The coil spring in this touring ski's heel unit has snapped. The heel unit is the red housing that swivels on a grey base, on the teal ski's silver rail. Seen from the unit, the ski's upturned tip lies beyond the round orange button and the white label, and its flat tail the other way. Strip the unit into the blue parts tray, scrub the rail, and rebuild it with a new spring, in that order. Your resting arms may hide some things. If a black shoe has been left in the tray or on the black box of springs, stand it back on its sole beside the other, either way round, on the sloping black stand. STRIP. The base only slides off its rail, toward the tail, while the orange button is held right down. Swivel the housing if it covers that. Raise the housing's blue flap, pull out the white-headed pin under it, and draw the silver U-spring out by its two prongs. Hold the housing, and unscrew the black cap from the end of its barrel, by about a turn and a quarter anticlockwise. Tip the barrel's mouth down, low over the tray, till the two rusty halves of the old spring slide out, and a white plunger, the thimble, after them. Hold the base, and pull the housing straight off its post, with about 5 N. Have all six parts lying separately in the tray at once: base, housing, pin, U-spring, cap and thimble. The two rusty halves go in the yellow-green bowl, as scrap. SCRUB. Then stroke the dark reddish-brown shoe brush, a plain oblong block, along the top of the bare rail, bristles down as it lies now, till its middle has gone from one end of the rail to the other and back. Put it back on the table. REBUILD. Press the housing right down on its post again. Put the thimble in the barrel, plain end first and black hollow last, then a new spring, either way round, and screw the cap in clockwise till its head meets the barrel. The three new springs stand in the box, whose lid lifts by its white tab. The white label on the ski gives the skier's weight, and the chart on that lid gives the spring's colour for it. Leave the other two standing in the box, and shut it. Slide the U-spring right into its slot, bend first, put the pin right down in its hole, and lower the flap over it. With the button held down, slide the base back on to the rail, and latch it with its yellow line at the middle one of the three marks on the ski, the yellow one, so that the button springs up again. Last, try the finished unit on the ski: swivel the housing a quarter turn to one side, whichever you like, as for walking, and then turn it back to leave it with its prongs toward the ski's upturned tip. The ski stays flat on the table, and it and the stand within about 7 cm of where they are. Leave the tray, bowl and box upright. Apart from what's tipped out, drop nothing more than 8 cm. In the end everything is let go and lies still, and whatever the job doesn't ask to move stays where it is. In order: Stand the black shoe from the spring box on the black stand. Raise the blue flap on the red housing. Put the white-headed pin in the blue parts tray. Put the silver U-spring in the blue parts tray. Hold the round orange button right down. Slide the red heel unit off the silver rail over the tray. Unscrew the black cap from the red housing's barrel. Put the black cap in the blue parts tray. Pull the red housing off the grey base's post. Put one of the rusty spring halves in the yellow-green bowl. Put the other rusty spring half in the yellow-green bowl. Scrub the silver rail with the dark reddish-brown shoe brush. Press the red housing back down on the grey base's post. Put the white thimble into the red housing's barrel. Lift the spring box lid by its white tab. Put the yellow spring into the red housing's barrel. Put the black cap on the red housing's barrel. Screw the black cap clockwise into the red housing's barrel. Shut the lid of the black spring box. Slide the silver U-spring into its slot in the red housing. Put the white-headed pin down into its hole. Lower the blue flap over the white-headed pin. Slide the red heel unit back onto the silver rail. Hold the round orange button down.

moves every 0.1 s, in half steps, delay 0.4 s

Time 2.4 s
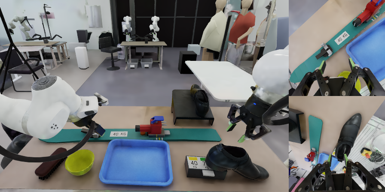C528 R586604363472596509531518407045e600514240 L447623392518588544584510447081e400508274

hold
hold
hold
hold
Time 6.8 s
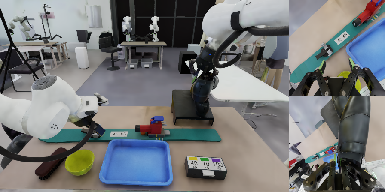C528 R559576421477596518586528458009e600509291 L447623392518588544584510447081e400508274

R484588554511466490492
R487594542512464489492
R493594529509468489492
R495594523508474491492
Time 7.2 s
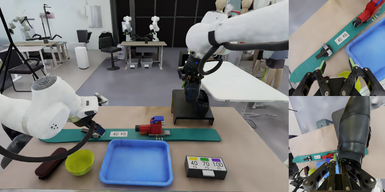C528 R553590437480596519596523484009e597516309 L447623392518588544584510447081e400508274

R498564518505486496492
R501534513
R502504504500500500526
R502502501500500500526
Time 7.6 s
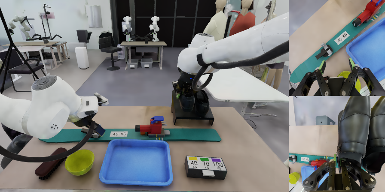C528 R550611445482596520598516509009e596522319 L447623392518588544584510447081e400508274

R502502501500500500525
R499498502500500500516
R500498500500500500508
hold
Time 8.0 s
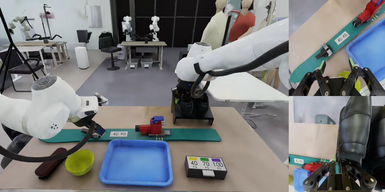C528 R550618447483596521598515513014e595524323 L447623392518588544584510447081e400508274

hold
hold
hold
hold
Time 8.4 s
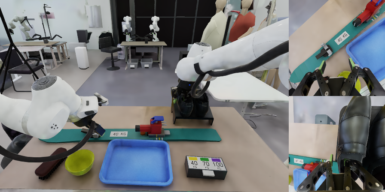C528 R550618447483596521598515513035e596524322 L447623392518588544584510447081e400508274

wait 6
R507466493
R511432486
R504422467501478506489
R491442459504454512489
R478486453509440520491
R470506447512434522500
R457518441515434524500
R459518445519436526500
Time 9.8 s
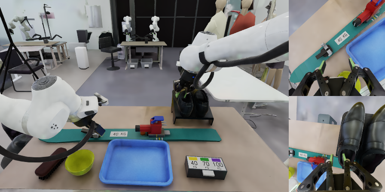C528 R551605443479596520596516525028e597520317 L447623392518588544584510447081e400508274

R461520449523438527500
R461522449525440528500
R460522448529442528500
R461520449533444531500
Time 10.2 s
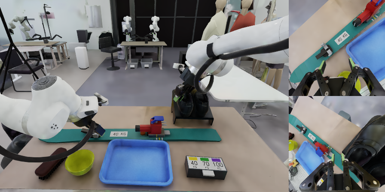C528 R544606432456589513569524568023e600517312 L447623392518588544584510447081e400508274

R463520450536446533500
R461518449538448534500
R477512473522472521500
R494506494506496506500
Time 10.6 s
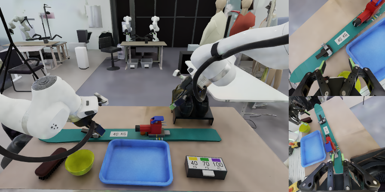C528 R535610421436577504527517595023e602516310 L447623392518588544584510447081e400508274

R501496506
hold
hold
R502504501
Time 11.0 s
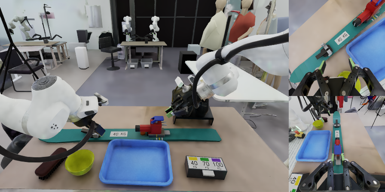C528 R530614412423564498498500600023e604516311 L447623392518588544584510447081e400508274

hold
hold
hold
R501536498
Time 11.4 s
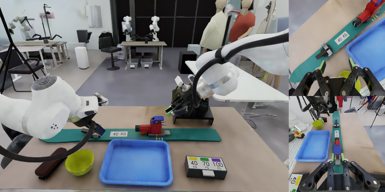C528 R530613413423564499498500600023e604516311 L447623392518588544584510447081e400508274

R500572496498500499500
R499570497
R496536502
R491498503
R485498497
R482494498
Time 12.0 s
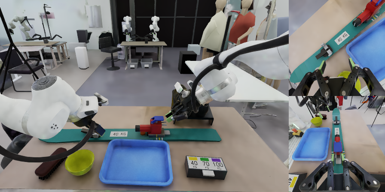C528 R530623412424565498498501600023e604518313 L447623392518588544584510447081e400508274

R483488501
R484474502
R486466500
R482464498
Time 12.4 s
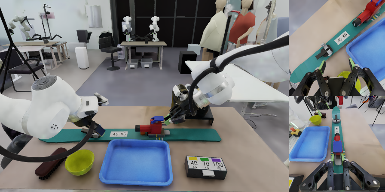C528 R528625412424565498498501600023e604519316 L447623392518588544584510447081e400508274

R478470498
R471476498
R468480498
R465484499
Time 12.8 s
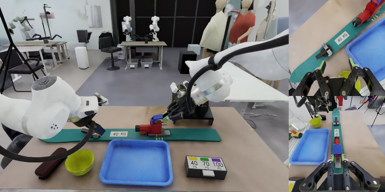C528 R525620412424565499499500600023e603518315 L447623392518588544584510447081e400508274

R465488499
R464494501
R463498502
R463504502
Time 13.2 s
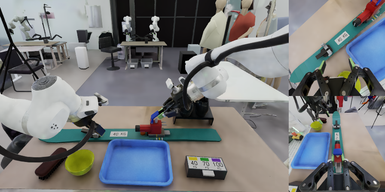C528 R519615412424565498498501600023e601518313 L447623392518588544584510447081e400508274

R464508501
R465514499
R467518500
R480512501
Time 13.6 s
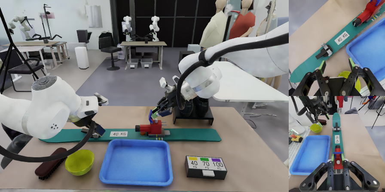C528 R511615412424565498498501600023e599519315 L447623392518588544584510447081e400508274

R493502503
R503496502
R503496499
hold
